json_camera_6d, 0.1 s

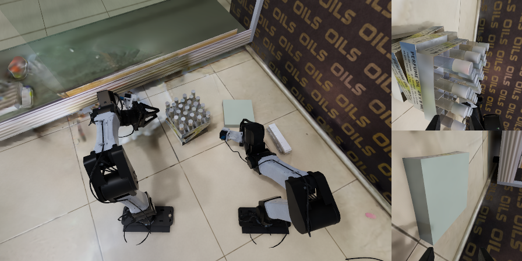R 213 -24 951, 1 -54 84, 0 -84 -54, 43. L -162 -69 868, 77 -18 60, 37 -65 -67, 30. Camera 927, 1 -48 -88
{"right": {"position": [0.213, -0.024, 0.951], "rotation": [-1.000, -0.009, 0.009, 0.003, -0.841, -0.541], "gripper": 0.043}, "left": {"position": [-0.162, -0.069, 0.868], "rotation": [-0.515, -0.740, 0.433, 0.367, -0.647, -0.668], "gripper": 0.030}}

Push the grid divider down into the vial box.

{"right": {"position": [0.214, -0.024, 0.951], "rotation": [-1.000, -0.008, 0.007, 0.002, -0.841, -0.541], "gripper": 0.044}, "left": {"position": [-0.162, -0.070, 0.869], "rotation": [-0.515, -0.743, 0.428, 0.365, -0.641, -0.675], "gripper": 0.030}}
